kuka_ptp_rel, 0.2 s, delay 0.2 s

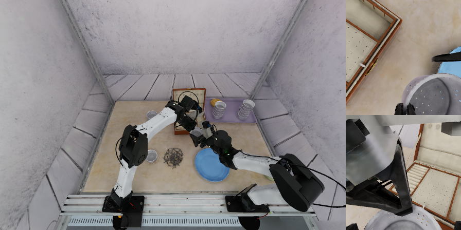R joints 33 79 27 37 -3 -1, 336 -81 167, 79 55 -28, 58 -82 0, 92. L joints -39 120 110 -53 17 9, 364 -57 162, 15 -49 -86, -80 -57 18, 5. Camera -121 50 851, 65 1 -76, 0 -100 -1

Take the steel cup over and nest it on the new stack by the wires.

R: PTP_REL {A1 -0.46, A2 -5.72, A3 -4.00, A4 -1.72, A5 -0.24, A6 -0.07}
R: GRIP(92.2)
L: PTP_REL {A1 2.64, A2 1.70, A3 2.64, A4 -1.89, A5 1.29, A6 2.49}
L: GRIP(0.0)
